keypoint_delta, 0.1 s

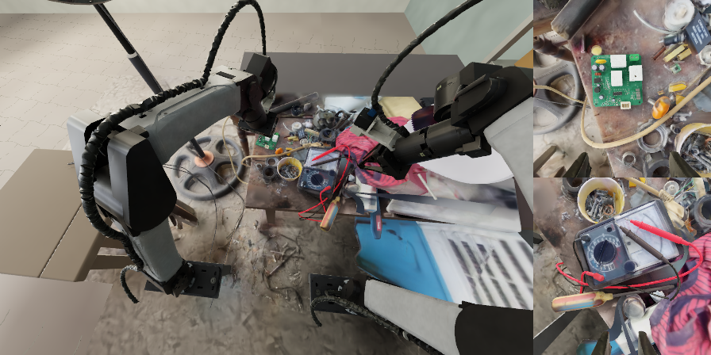R 231 371 217, -33 91 26, 64 1 77, 22. L -26 441 388, 15 92 36, 93 0 -38, 59. Camera 574, -3 90 44, 100 3 0

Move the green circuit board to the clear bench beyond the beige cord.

R500500500502501503497501496 L502499503505499501496498504
